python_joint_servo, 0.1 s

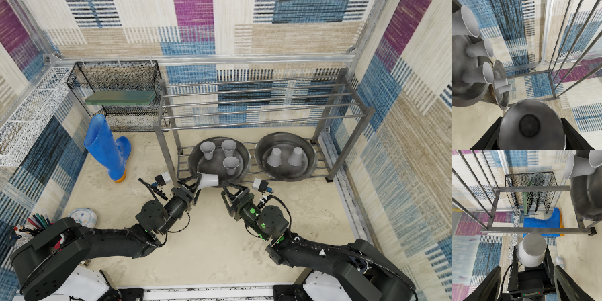R joints 42 69 15 59 -1 90, 269 -63 218, 74 67 6, 4 5 -100, 61. L joints -47 86 25 67 -10 -80, 306 26 216, 80 -59 7, -15 -7 99, 60. Camera -111 -64 885, 63 0 -78, -2 -100 -1
right.servo_j([0.728, 1.204, 0.260, 1.022, -0.012, 1.575])
right.gripper.move(0.061)
left.servo_j([-0.818, 1.508, 0.433, 1.165, -0.179, -1.397])
left.gripper.move(0.060)

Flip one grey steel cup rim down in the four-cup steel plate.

right.gripper.move(0.060)
left.servo_j([-0.823, 1.497, 0.409, 1.218, -0.159, -1.404])
left.gripper.move(0.054)
